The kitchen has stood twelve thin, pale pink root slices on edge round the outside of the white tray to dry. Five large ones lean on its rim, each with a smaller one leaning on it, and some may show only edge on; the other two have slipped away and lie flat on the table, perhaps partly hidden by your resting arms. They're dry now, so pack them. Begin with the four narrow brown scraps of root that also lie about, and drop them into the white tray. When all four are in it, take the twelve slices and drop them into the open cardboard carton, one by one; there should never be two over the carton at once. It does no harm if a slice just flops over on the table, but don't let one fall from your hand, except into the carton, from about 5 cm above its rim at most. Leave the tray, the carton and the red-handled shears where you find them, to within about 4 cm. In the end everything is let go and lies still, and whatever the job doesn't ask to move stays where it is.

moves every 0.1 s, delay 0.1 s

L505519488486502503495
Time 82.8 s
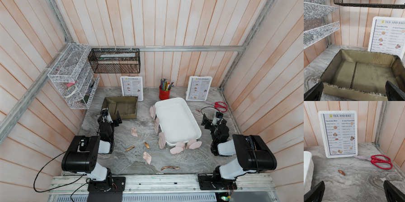C551 R600691374514514598599502486095 L431687376483512598598496517095

L510538476471504507495
L517540461460508513488
L523539451454511518490
L526541444449515521486
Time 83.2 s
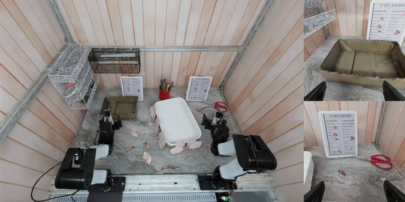C551 R600691374514514598599502486095 L435691370487529595599505513084

L525542440446516522490
L524543437445519522486
L523540434446522521491
L522532436450526519487
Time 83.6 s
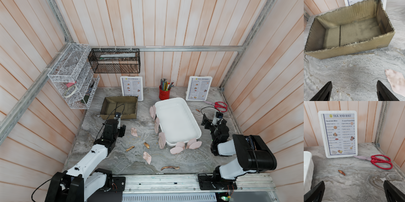C551 R600691374514514598599502486095 L446698357494565576596523487067

L524526439454528516491
L525523442456531512486
L527520443457533509491
L526516447459534507487
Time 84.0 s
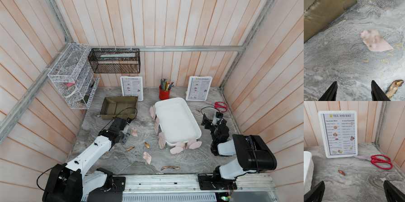C551 R600691374514514598599502486095 L454705343498590543584525451050

L527513450461534506492
L522509461469529504492
L518506471477524503500
L510501481486515501500
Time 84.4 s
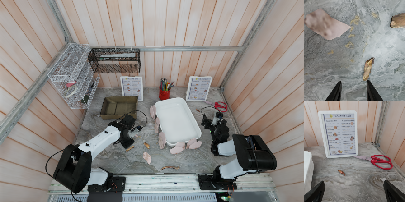C551 R600691374514514598599502486095 L462710332500599511563508423038

L506498487491509500500
L502496490494505500500
L502495492495503500500
L502495493496503500500
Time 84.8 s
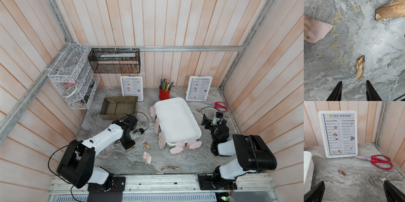C551 R600691374514514598599502486095 L463711330499600504556504417037

L502496494496502499500
L502497494497502499500
L501499495
L500499497
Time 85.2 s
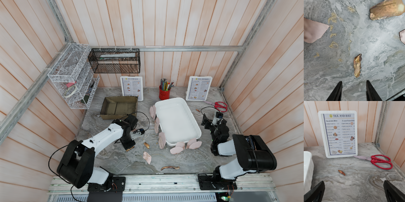C551 R600691374514514598599502486095 L464710329500600502554501416037

hold
hold
hold
hold
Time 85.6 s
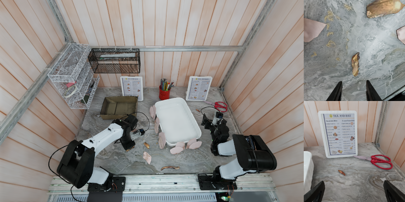C551 R600691374514514598599502486095 L464710328500600500554500416037

L501503503
L502505504502499499500
L503507506
L504509507503499499500
L503509505
L502510503
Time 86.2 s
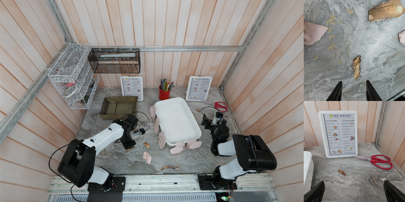C551 R600691374514514598599502486095 L465711330501600502553501415037

L501512500
L500513499
L500515498
L500515498
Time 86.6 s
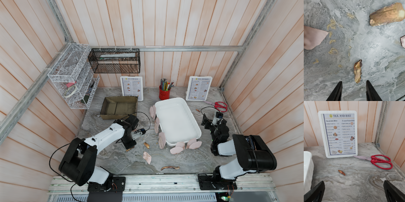C551 R600691374514514598599502486095 L466712330501600503553502415037

L500514498
L499514498
L499514498
L499513498
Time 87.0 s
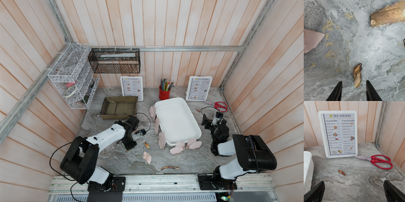C551 R600691374514514598599502486095 L466715330501600503553502415037

L499513498
L499513498
L498515498
L498516497
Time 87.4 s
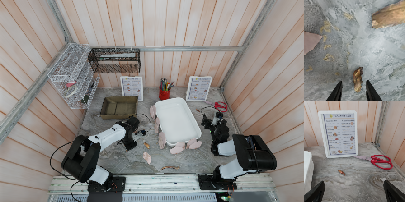C551 R600691374514514598599502486095 L466717330501600503553502415037

L498516497
L498515498
L498515498
L498515497
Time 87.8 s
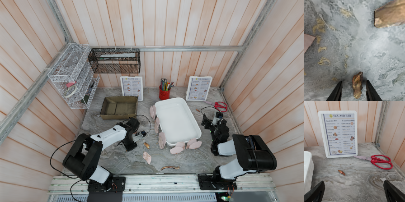C551 R600691374514514598599502486095 L466720330501600502553501415037

L498513497
L500500500500500500500
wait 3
L499499499499500500463
L498498497498500501463
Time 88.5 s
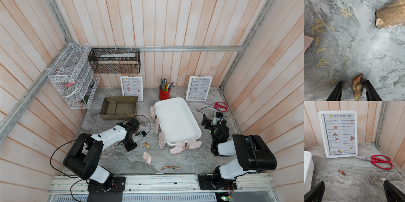C551 R600691374514514598599502486095 L466720330501600503553502415027

L498499496498500501484
L498500496498500501485
L498500497499500501485
L499500498
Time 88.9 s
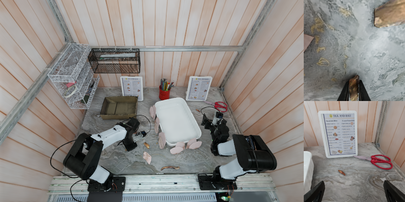C551 R600691374514514598599502486095 L466720330501600502553501415016

hold
hold
L498486494497500502490
L497471489495500503490
L511459493496501502490
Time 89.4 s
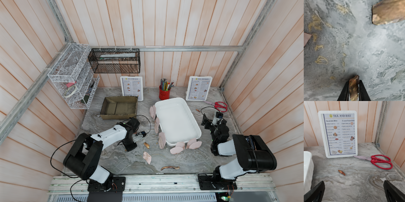C551 R600691374514514598599502486095 L466719329500600500552500415016

L523453496498502501490
L536449500499503501490
L541447502499502501490
L543448506500501502490
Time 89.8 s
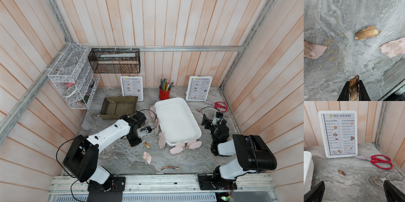C551 R600691374514514598599502486095 L477702332502600502546501411016

L542450509501500503490
L547456512502499501490
L553462515503499500490
L560474518504498498490
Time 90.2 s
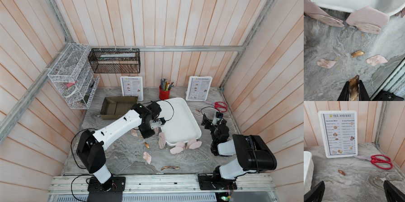C551 R600691374514514598599502486095 L499683338507600507540503409016

L566484520505497496490
L571498524506496494490
L576507527507495492490
L564531525503492497490
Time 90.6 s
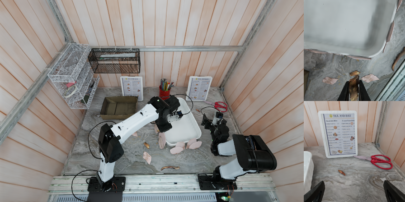C551 R600691374514514598599502486095 L520679343514598511539505408016

L552551521500490502490
L529569515495488508490
L513578511493487511490
L504567506492488510490
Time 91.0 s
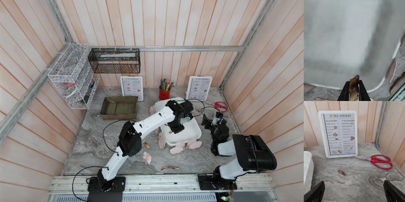C551 R600691374514514598599502486095 L536699346507600505545502411016

L502554503493490508490
L503531504497492504524
L503514505500494501524
L502503504501496499520
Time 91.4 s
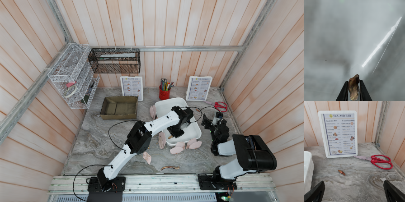C551 R600691374514514598599502486095 L536712346499600500550500413028

L503500505501497498500
L502501505501497499500
L502501505501497499500
L502501504
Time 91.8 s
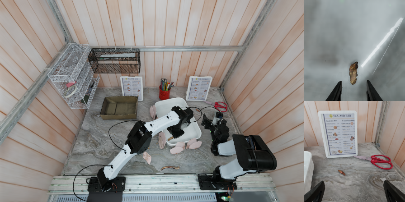C551 R600691374514514598599502486095 L536712346499600500551500414038

L501503503
L500503502
L500503501
L500503500
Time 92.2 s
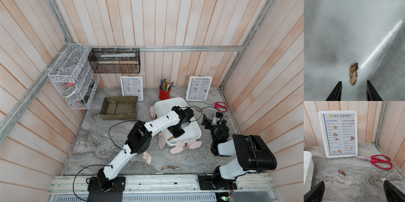C551 R600691374514514598599502486095 L537712347500600501553500415038

L500502500
hold
hold
hold
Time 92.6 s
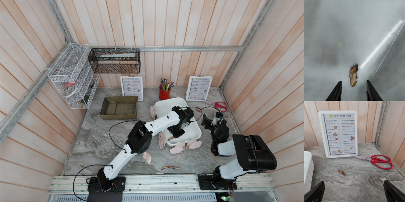C551 R600691374514514598599502486095 L537712347500600500553500415038

hold
L496484500500497498500
L494468500499494496500
L491447500501480490500
L488428501504467484500
L469422495505456487500
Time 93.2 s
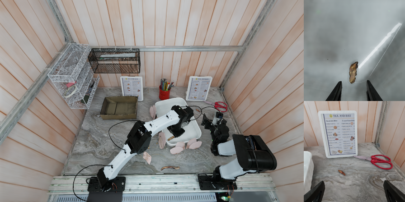C551 R600691374514514598599502486095 L536708347502600500560499420038

L456426489504449492500
L448450485499447498500
L442474483494445503500
L444500486491445502500
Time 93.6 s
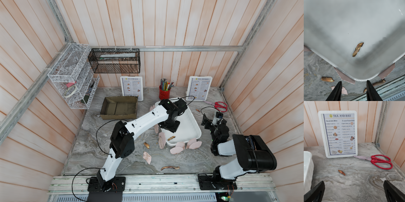C551 R600691374514514598599502486095 L525687344510599506589494455038

L450512489491445499500
L456522491495445496500
L463526494499444493500
L465534493500445493500
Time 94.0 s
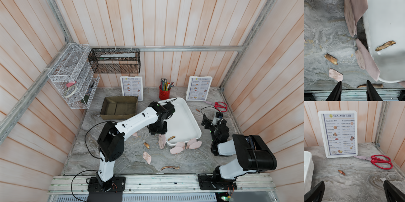C551 R600691374514514598599502486095 L508695339502600500600498507038

L466539494501445494500
L468533492501454498500
L470526488500462502500
L483510493502476501500
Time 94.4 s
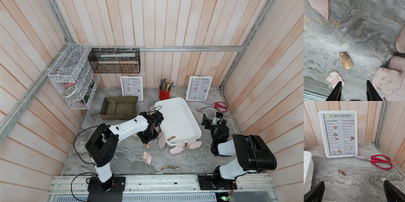C551 R600691374514514598599502486095 L495709334500600497585501553038

L490500497503485500500
L495495502503492499500
L494494501503496499500
L493495500502498500500
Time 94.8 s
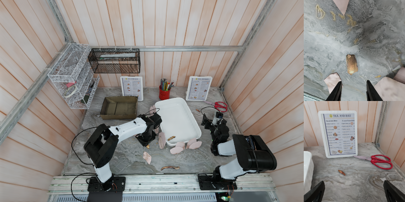C551 R600691374514514598599502486095 L493711333501600497576501565038

L493495499
L493496499
L494498498
L495500498
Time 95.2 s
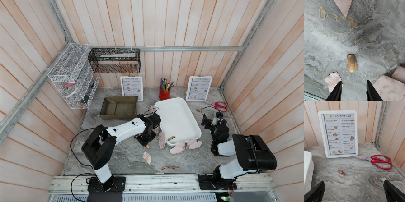C551 R600691374514514598599502486095 L492709333502600499574499567038

L497501499
L498501499
hold
hold
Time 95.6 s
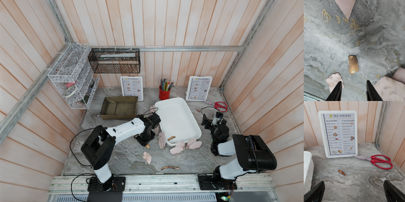C551 R600691374514514598599502486095 L492710333501600500574500567038

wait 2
L499510501500498501500
L499519504501497501500
L499523505501496501500
L501523506501497500500
L503521506
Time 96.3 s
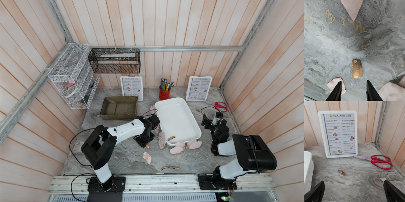C551 R600691374514514598599502486095 L490713332499600499573501568038

L504519505
L504517504
L503516504
L503513503
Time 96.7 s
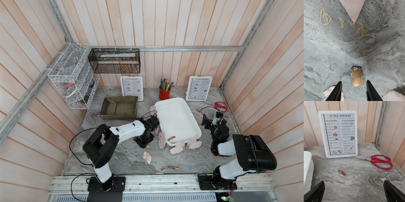C551 R600691374514514598599502486095 L490717333499600500573501569038

L503511503
L503509504
L503508503
L502508503
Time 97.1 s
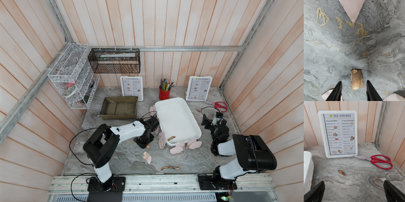C551 R600691374514514598599502486095 L490718333500600500573500569038

L502508502
L502506502
L502503501
hold
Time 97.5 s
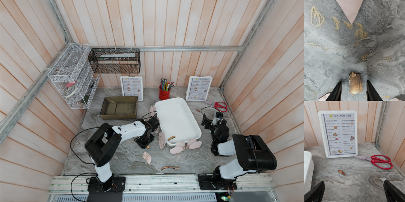C551 R600691374514514598599502486095 L490720333500600500572500569038

hold
hold
L500500500500500501461
L500500500500500501461
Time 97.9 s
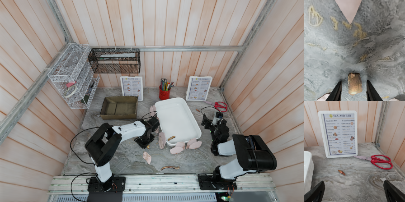C551 R600691374514514598599502486095 L490720333500600500572500569029

L500500500500500500480
L500499500500500500480
L500499500500500500480
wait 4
L496485495497500502490
L492471490495500504490
L497455490496501503490
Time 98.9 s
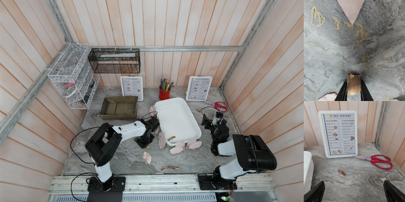C551 R600691374514514598599502486095 L490719333498600499572502570021

L504444491
L511433496
L515428499500500499490
L526433507502500498490
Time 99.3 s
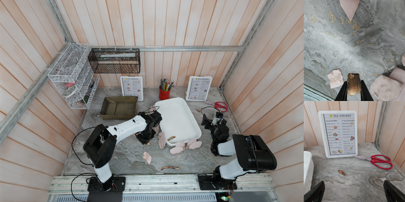C551 R600691374514514598599502486095 L493704335498600499572502570021

L534443511502500498490
L547467519501501498490
L556489524501502499490
L562510529502501497490
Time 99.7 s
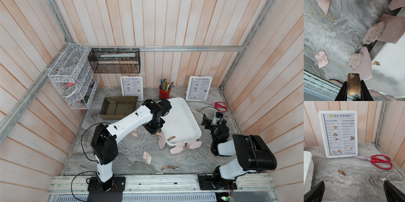C551 R600691374514514598599502486095 L508685342505600505572493569021

L567520533504501495490
L563531531505500494490
L560538530506500493490
L552544525505499494490
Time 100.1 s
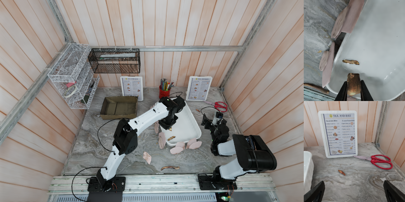C551 R600691374514514598599502486095 L530696353508599508573488568021

L550545524504499494490
L539538523504498495490
L528532521503498497490
L515516513502498498524
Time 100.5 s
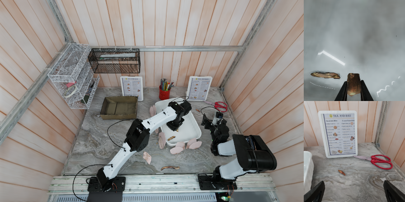C551 R600691374514514598599502486095 L540710359510599509571487569021

L510504509502499497524
L505497504502499498521
L505495503502500498500
L506496503502500498500
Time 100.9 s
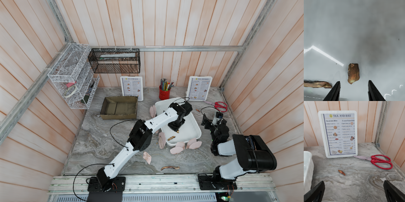C551 R600691374514514598599502486095 L542714361509599510571486570043

L505495504502500497500
L504497503
L503498502
hold
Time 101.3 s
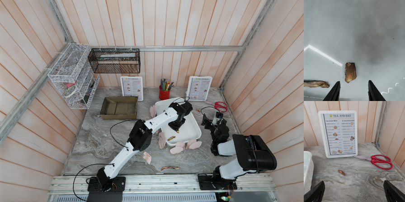C551 R600691374514514598599502486095 L543713362511599511570484569043

hold
hold
hold
hold
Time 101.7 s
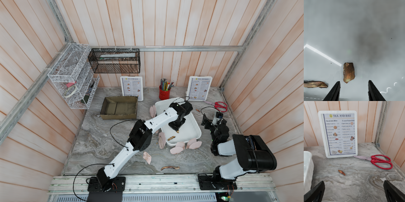C551 R600691374514514598599502486095 L543713362512599512570483569043

L500498499
L500498499
L500497499
L500497500
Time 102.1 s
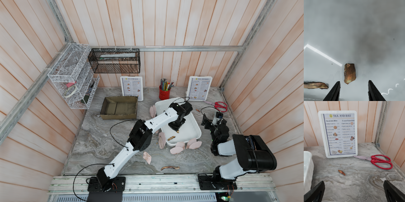C551 R600691374514514598599502486095 L543714362511599511570484569043

L501495500
L502494501
L502494501
R497518501485497497495 L491480500499500501500
R494537502470494495495 L480466499498500503500
R492537508459490489487 L464455497501504504500
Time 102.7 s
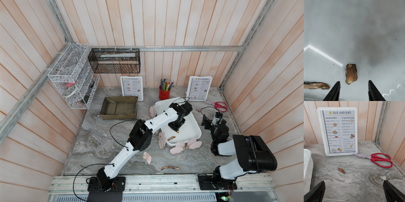C551 R600693374514520597599500486092 L542713361510599511570485570043

R491535512452487485489 L449451496503509505500
R489537510446483483484 L430453489502513509500
R487541504442481482489 L423456487502515511500
R486547498439477484484 L423463485501517513506
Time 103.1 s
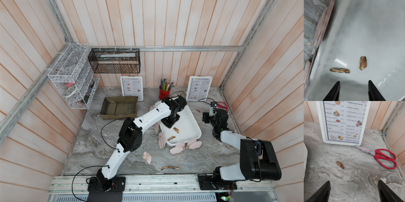C551 R599694386509554584598482501071 L525693358509599513575485564043

R483549493437474486489 L424467484500518514506
R483544490439472489484 L427469486500518513506
R483535489441470492489 L427470487501518513500
R483529488442469495484 L425476487501516512500
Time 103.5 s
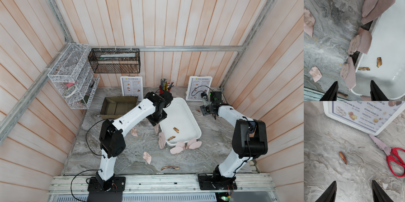C551 R596702394504585553593477529054 L506681354504599514583489554050

R485524486442468496490 L423481487502514512500
R486520494455473497490 L423492491503511511500
R487517500467477498495 L425499495504508509500
R489512487476484500500 L425506495504506509506
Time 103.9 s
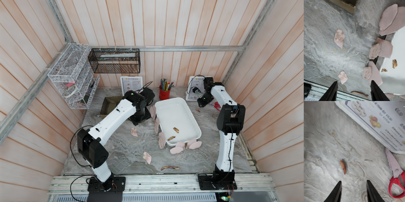C551 R594707407501598518581489558039 L481673350498598518588493547051

R492508478482489500500 L426509496504505508506
R493506468484494501500 L427510494503505508505
R494504474488496501500 L427509494503505508500
R494504482491497501500 L442508497502506508500
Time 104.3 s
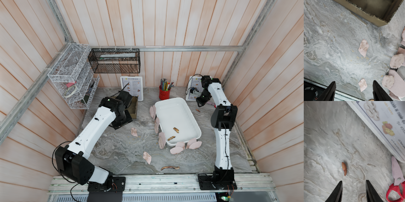C551 R593708407501600507575495566038 L456674346493597521587495548057

R494503485493497501500 L457507499500508507500
R494503488494498501500 L478506504499509505500
R495503492496498501500 L490507505499508504500
R497503495 L496506505499506503500
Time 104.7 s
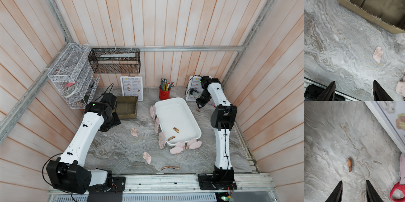C551 R592708403501600502574498567038 L443674344490597523589498546058

R499502498 L498506504499504502500
R500502500 L498505504499503502500
R501502500 L498505504
R501502501 L498505504
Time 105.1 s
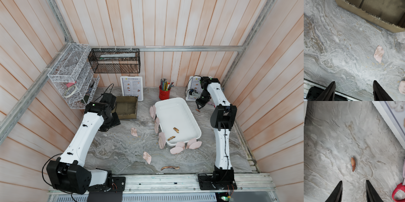C551 R591708402500600500573500568038 L443674344490597524590499543058

R501502501 L498504503
R501502501 L498504502
R501502501 L499504501
R501502501 L499503501
